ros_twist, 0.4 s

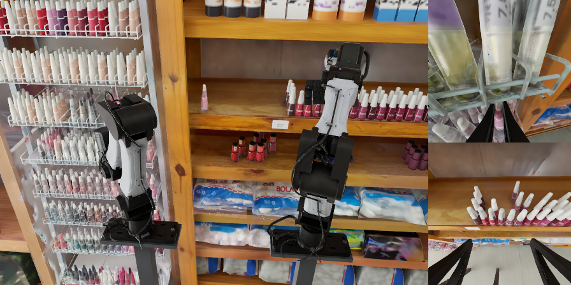R 278 -268 319, 85 3 -53, 2 -100 -2, 95. L 295 313 128, 97 -16 -16, -16 -99 -1, 15. Camera -695 -38 749, 85 8 -53, 9 -100 0

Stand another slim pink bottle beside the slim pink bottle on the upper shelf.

right_twist: {linear: {x: 0.000, y: 0.000, z: 0.000}, angular: {x: 0.00, y: 0.00, z: 0.00}}
right_gripper: {position: 0.095}
left_twist: {linear: {x: -0.081, y: 0.003, z: 0.022}, angular: {x: 0.00, y: -0.03, z: -0.04}}
left_gripper: {position: 0.001}
